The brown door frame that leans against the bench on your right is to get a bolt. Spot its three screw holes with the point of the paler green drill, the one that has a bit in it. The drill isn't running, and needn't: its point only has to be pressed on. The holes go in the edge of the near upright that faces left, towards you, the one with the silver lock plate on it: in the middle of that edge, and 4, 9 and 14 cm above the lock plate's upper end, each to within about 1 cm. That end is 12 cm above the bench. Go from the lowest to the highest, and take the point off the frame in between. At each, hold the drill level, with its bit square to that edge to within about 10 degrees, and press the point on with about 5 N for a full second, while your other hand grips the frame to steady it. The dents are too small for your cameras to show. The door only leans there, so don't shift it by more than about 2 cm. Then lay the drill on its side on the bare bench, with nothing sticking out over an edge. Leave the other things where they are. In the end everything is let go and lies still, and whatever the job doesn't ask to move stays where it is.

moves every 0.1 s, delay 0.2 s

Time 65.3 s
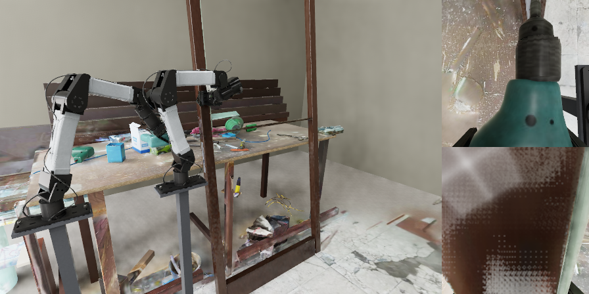C517 R475528543448525582586511550062 L436571514547582533554503416070

L504500501
L504500502
L505500502
L505500502
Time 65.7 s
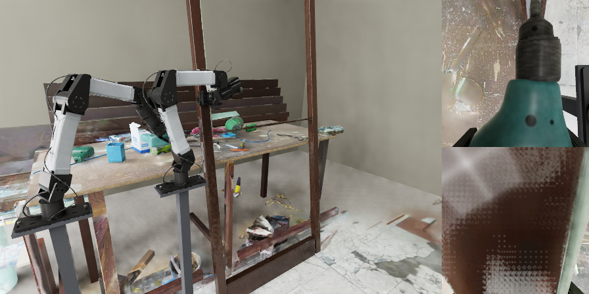C517 R475528543448525582586511550062 L436571514546583533554503416070

L505501502
L505501502
L505501502
L505501502
L505501502
L505501502
L505501502
L505501502
L504501501
L504501501
L504501501
L503501501
L503501501
L503501501
L503501501
L503501501
L503501501
L500500500
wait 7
L495497498
L490494496
L481488493
L474481489
L474472489
L475463491
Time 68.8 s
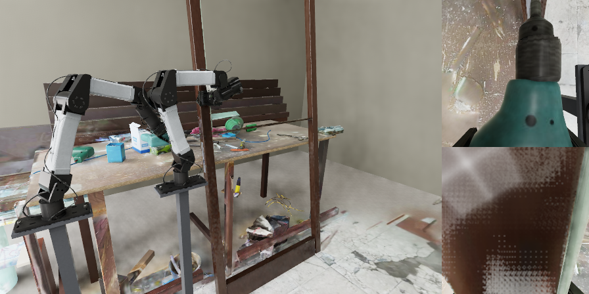C517 R475528543448525582586511550062 L436571514546583532554503416070

L485460495
L496456500504502497490
L503461502505502497490
L505472502504502497490
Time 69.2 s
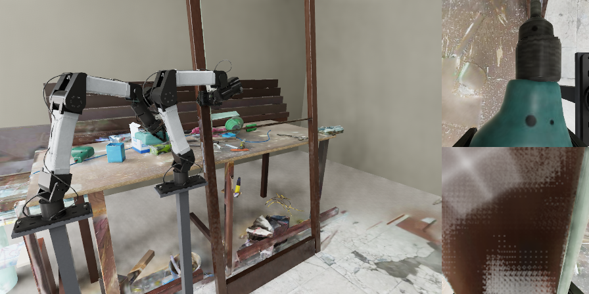C517 R475528543448525582586511550062 L430566513544585530555502416070

L505486499
L504495498
L503496497
L505498498
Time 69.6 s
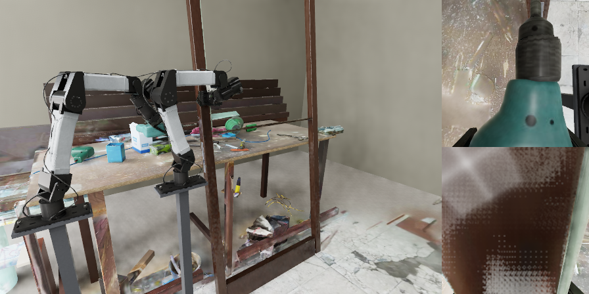C517 R475528543448525582586511550062 L432559515546582535554505416070

L505500499
L504500499
L501500498
L499499498
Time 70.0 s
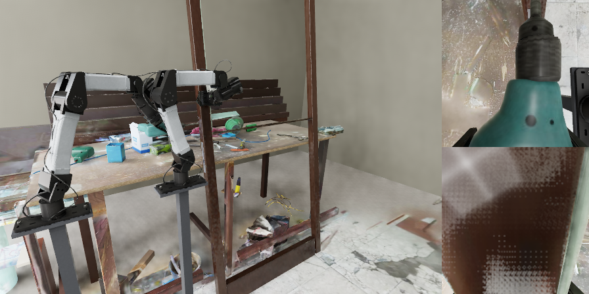C517 R475528543448525582586511550062 L434559515547581534554505416070

L498498498
L498498499
L498498499
L498499498
L497499498
